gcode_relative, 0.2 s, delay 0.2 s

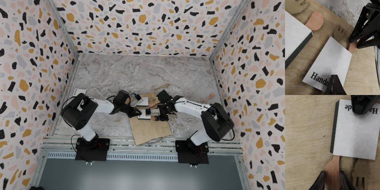R 172 -86 32, -7 40 -91, 99 11 -3, 25. L 198 22 40, -2 -80 -60, -75 -39 54, 0. Camera -190 14 960, 50 -1 -87, 2 -100 2

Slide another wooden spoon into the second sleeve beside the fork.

T1 G91 G1 X-0.2 Y-0.5 Z-0.1 A0.0 B0.0 C0.0 S9.3
